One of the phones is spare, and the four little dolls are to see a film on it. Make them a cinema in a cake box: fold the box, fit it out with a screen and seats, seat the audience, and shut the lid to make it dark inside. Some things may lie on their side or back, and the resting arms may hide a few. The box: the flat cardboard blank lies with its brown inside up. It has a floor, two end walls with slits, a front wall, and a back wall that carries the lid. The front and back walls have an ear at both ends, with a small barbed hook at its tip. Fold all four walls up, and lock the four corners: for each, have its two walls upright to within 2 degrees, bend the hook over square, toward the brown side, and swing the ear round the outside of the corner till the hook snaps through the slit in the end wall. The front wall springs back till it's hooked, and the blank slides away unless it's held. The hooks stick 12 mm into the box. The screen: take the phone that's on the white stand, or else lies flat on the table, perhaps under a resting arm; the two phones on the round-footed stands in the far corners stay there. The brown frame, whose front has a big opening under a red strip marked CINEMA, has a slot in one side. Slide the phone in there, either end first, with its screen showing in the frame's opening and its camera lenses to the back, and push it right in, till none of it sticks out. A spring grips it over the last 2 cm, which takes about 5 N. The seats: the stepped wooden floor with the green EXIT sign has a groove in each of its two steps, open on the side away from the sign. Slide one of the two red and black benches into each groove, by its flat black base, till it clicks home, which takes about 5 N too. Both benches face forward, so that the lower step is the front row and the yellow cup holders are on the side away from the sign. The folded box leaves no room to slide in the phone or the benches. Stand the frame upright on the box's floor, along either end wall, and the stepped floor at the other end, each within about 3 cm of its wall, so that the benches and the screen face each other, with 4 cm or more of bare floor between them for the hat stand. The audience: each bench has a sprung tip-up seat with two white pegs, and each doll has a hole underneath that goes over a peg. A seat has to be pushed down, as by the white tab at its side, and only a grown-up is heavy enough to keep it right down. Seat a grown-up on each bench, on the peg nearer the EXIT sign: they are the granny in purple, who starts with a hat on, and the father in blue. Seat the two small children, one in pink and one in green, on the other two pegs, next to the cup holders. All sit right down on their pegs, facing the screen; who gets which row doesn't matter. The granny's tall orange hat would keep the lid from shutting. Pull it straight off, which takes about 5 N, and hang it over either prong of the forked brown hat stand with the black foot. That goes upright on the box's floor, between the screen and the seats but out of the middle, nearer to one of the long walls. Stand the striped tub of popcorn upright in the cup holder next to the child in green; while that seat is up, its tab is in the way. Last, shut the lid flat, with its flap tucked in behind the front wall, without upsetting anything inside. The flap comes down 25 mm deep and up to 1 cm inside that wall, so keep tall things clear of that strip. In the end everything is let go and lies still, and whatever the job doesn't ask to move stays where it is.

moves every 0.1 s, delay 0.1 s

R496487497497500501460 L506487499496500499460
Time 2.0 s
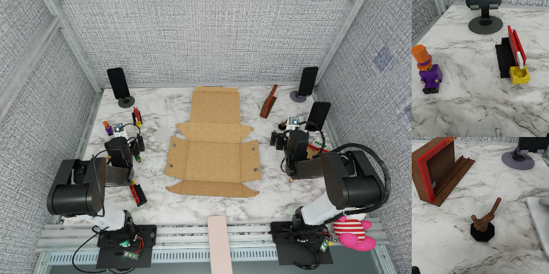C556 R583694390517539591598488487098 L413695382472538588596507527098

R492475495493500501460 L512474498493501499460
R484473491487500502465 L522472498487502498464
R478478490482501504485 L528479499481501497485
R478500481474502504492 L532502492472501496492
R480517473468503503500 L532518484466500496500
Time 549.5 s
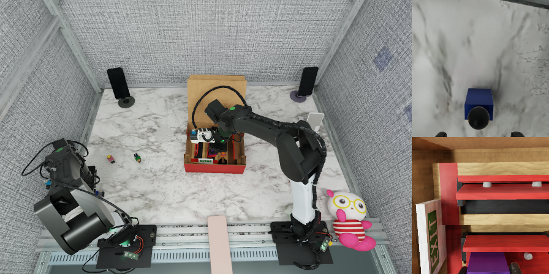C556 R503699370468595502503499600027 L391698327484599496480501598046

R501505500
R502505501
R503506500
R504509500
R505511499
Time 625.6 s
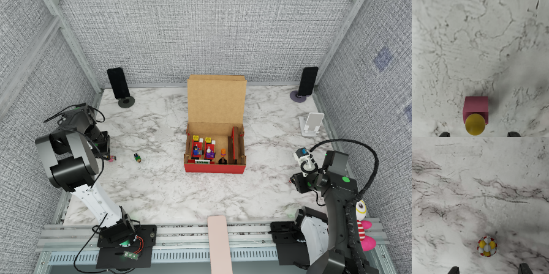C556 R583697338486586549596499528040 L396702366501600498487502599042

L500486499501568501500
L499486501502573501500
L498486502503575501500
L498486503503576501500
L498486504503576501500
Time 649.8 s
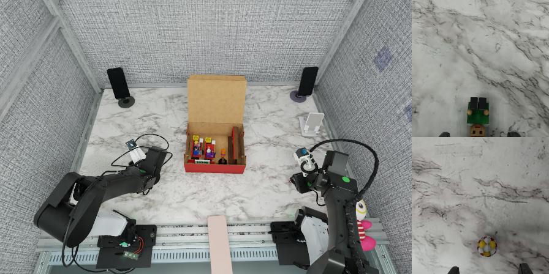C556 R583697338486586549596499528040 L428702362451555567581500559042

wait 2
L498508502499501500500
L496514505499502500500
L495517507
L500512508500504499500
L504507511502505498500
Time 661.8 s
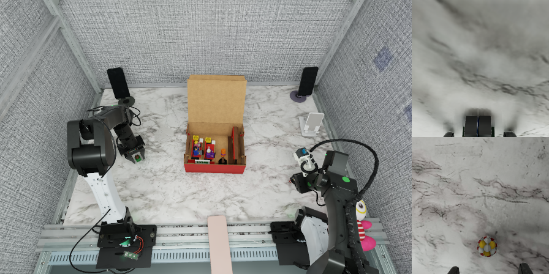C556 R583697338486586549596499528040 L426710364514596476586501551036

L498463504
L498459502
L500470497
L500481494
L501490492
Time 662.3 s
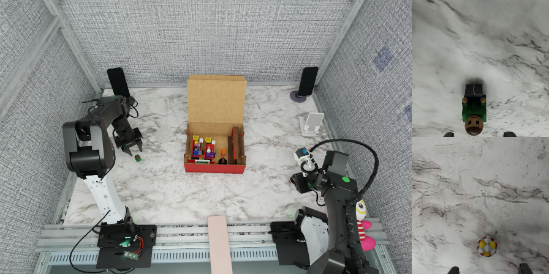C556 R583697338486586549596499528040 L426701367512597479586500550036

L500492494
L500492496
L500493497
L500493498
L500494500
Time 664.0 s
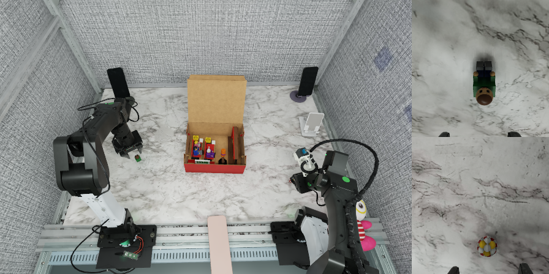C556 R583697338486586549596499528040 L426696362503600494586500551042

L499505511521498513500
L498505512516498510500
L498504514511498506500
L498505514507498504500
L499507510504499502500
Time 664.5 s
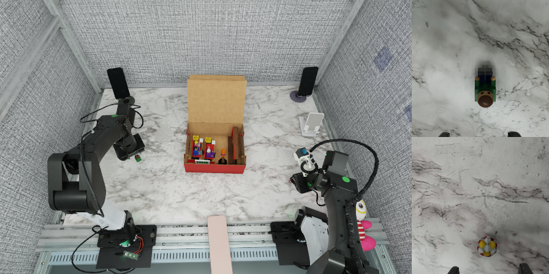C556 R583697338486586549596499528040 L426696362493599511586501551042

L500508507502499502500
L501508506
L501507504
L501507502
L500505501
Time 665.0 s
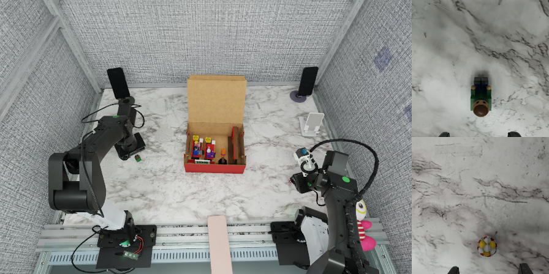C556 R583697338486586549596499528040 L426697364491599515585500552042

L500503500
L501501500
hold
hold
hold
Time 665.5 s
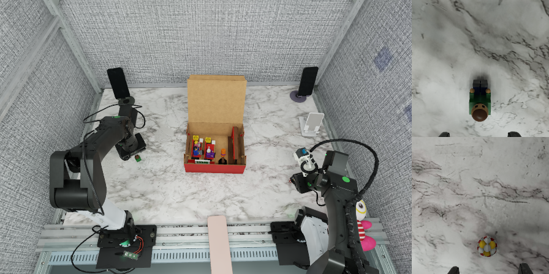C556 R583697338486586549596499528040 L426698364490599514585501552042

hold
L499508500
L498515501
L498519501
L498515502
L498510504
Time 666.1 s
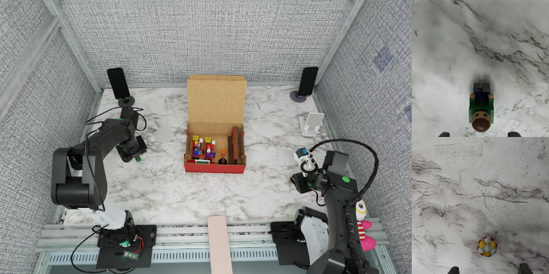C556 R583697338486586549596499528040 L426703363490599512585502552042

L498508505
L499509504
L498510502
L498509502
L498507502
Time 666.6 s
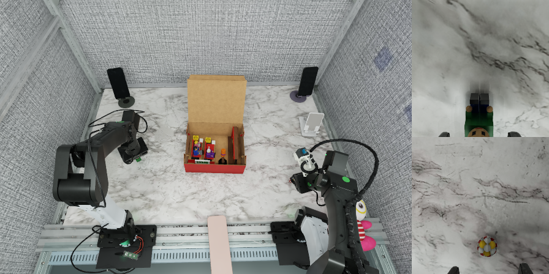C556 R583697338486586549596499528040 L426706364490599513585501552042

L498506502
L498504502
L498503501
L498501501501501500492
L498501500500501500492
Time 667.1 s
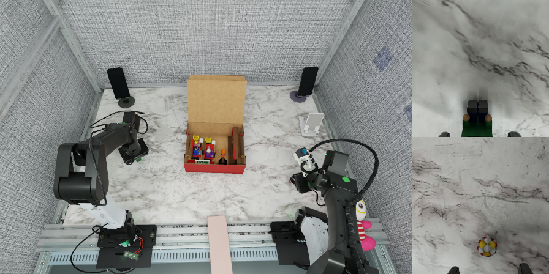C556 R583697338486586549596499528040 L426708365490599514585501552041

L498501500500501500492
hold
hold
hold
hold
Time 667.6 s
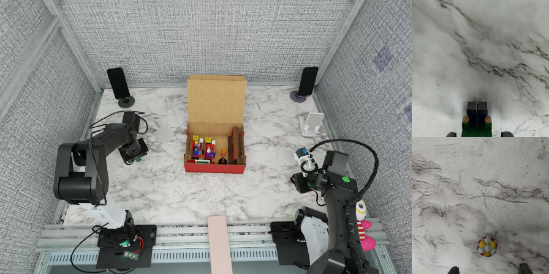C556 R583697338486586549596499528040 L426708365490599514586501552032

hold
L500500499500500499492
L501500499500499499492
L501500500500499499495
hold
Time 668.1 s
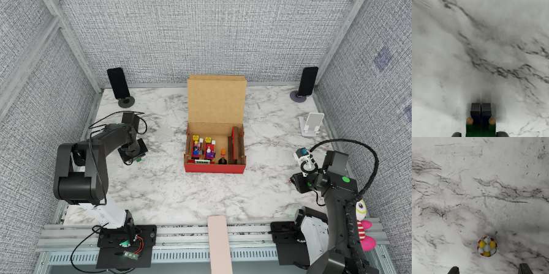C556 R583697338486586549596499528040 L425708364490599514586501552025

hold
hold
L501500500500500500492
L501500500500500500492
L501499500500500500486
L501499500500500500492
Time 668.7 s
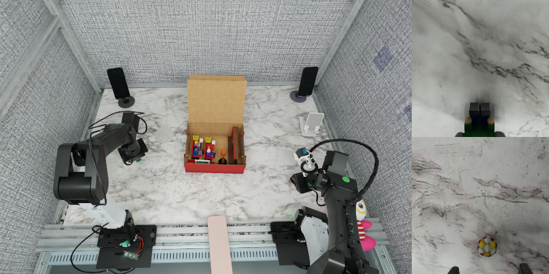C556 R583697338486586549596499528040 L426708364491599514586501552020

L500500500500500500492
L500500500500500500492
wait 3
L503483500500502500490
L505466501500504500490
L511457502499511500490
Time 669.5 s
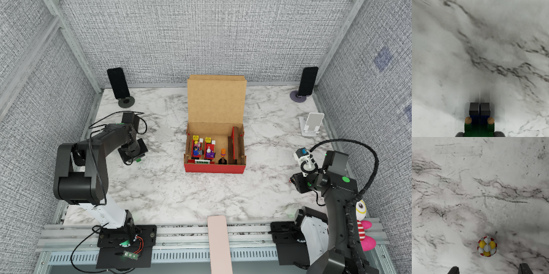C556 R583697338486586549596499528040 L426707364491599513586501552020

L517452505499518500490
L522456502497524500490
L523461498495527501490
L522463496495527501490
L522464496495528501490
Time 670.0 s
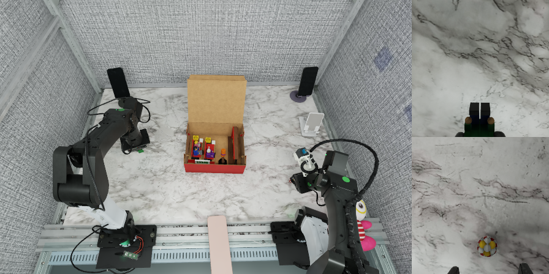C556 R583697338486586549596499528040 L432693367494599514595502532020

L522465496495528501490
L523467497495529500490
L524472497495529500490
L525476497494529500490
L528480497494529501490
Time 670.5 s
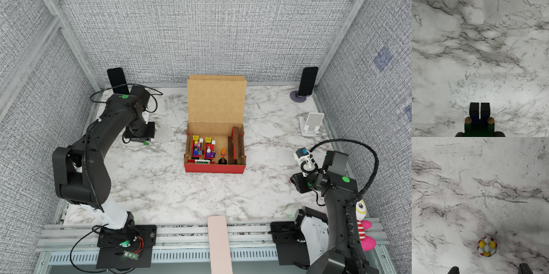C556 R583697338486586549596499528041 L440680368497599513600503500020

L530482498495529500490
L532486499496529500490
L532488500497529500490
L534492502497529499490
L535494503498528499490
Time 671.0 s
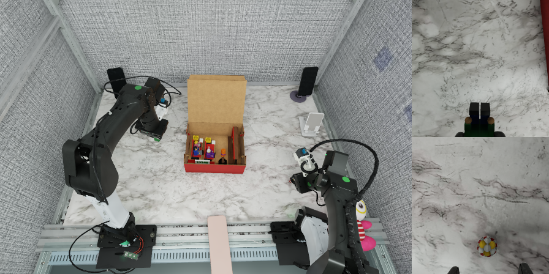C556 R583697338486586549596499528041 L454675369501600509593502463020

L536495504498528499490
L537495504499528499490
L537495504499528498490
L537495504499528498490
L536497504499528498490
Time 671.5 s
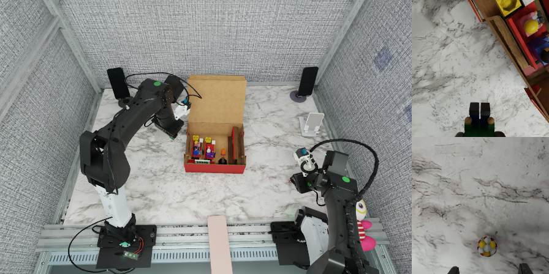C556 R583697338486586549596499528041 L466675371504600506578501437020

L536499504500529498490
L535502503500529497490
L535504503500529497490
L534507504501529497490
L534510504501529497490
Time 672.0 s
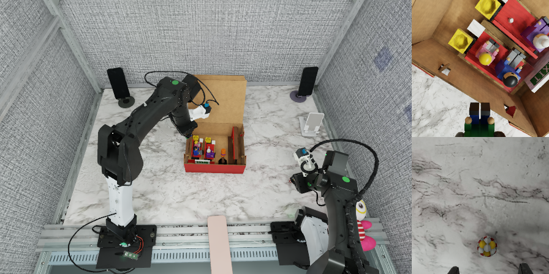C556 R583697338486586549596499528041 L480677373508600504553499415020

L533513505502529496490
L534514507503529495490
L532515508503528494490
L530512509504525494490
L527509508504522494490
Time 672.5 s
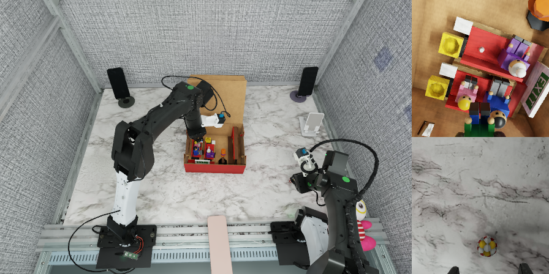C556 R583697338486586549596499528041 L489685374510600500524497403020

L521503506504516495490
L519501506503514495490
L517500505503512495490
L517502505503511496490
L516503503502511496490
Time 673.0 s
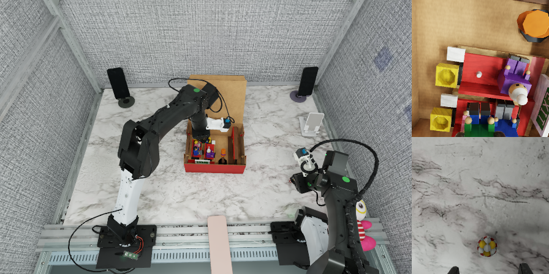C556 R583697338486586549596499528041 L494689375512599500507499400020

L516503503502510496490
L516502504502510496490
L516501504502510496490
L514499504502508496490
L512497502502506496490
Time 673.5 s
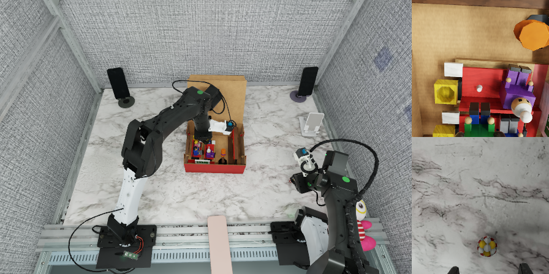C556 R583697338486586549596499528041 L497692376513599499498500400020

L510496502501505496490
L509495501501504497490
L509496501501503497490
L508496501501503497490
L507497500500503497490
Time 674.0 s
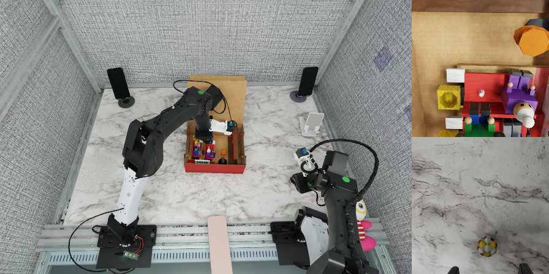C556 R583697338486586549596499528041 L498691376515599500495500400020

L505498500
L503499500
hold
hold
hold
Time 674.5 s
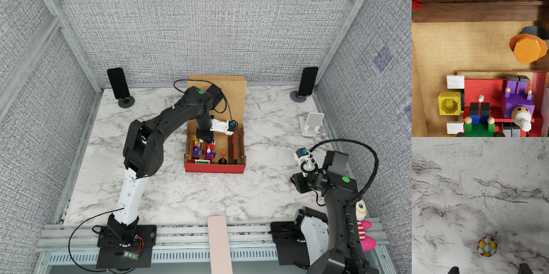C556 R583697338486586549596499528041 L500691376517599499493500400020

L500506500
L500511500
L499516499
L497519497
L497517497
L498512498
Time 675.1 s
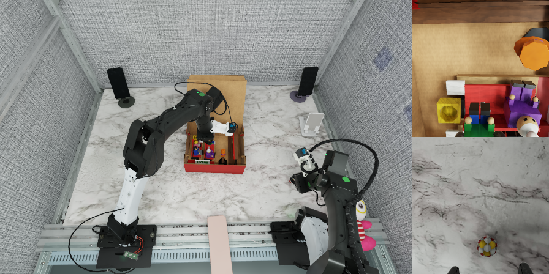C556 R583697338486586549596499528041 L500694377517599500493501400020

L498511498
L498512497
L497514496
L497514496
L497511497
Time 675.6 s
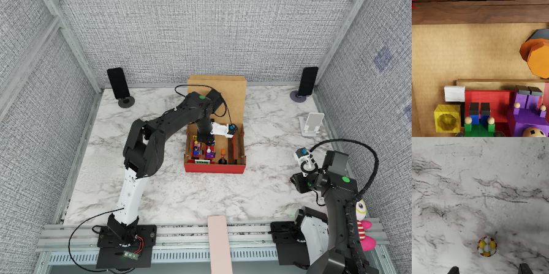C556 R583697338486586549596499528041 L500698377518598500493501400020

L497508497
L497507496
L496507495
L496507495
L496506495
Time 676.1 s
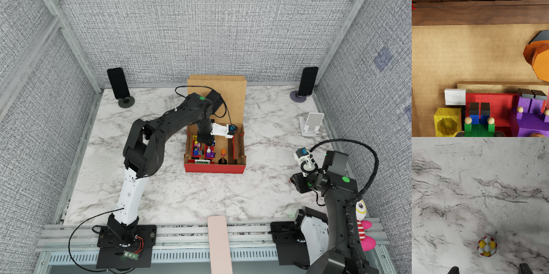C556 R583697338486586549596499528041 L500698377518598501493502400020

L497504496
L498502498
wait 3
L499501500
L499503499
L499504500
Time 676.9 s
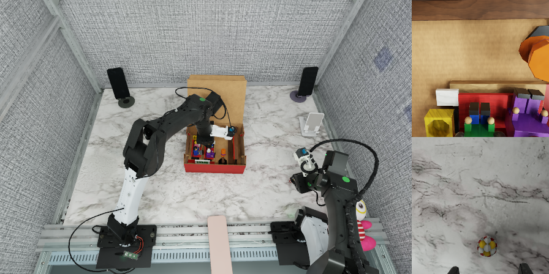C556 R583697338486586549596499528041 L499700376517599499493500400020

L500503501
L501502502
L501503502
L500506501
L500507501
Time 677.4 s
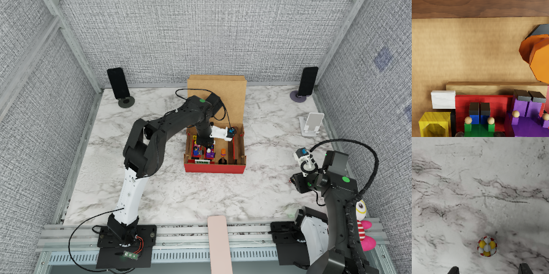C556 R583697338486586549596499528041 L499701376517599499493500400020

L500505501
L500502501
hold
hold
L500501501500500500514
